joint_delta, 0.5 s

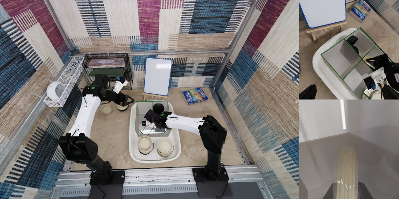R joints 53 108 79 -45 25 -35, 305 -24 86, 48 -5 -88, 87 -8 48, 26. L joints -3 91 98 -63 41 22, 369 174 306, 36 -68 -63, -68 -66 32, 92. Camera -138 43 891, 64 0 -77, -3 -100 -2

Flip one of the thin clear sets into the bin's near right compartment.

R507488509475498509510 L500500500501500500501
